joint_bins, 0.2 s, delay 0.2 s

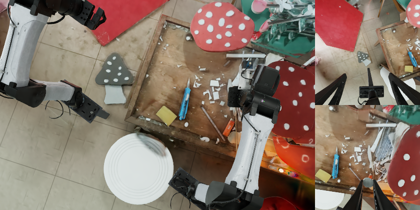R joints 16 99 93 -65 -1 -18, 373 -199 193, 30 11 -95, 54 -84 7, 23. L joints 12 77 97 -84 7 11, 275 349 309, 44 -2 -90, -1 -100 2, 94. Camera 72 -66 1010, 12 9 -99, 60 -80 0

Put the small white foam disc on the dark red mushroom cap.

113 146 154 112 122 123 45 128 128 128 128 128 128 255
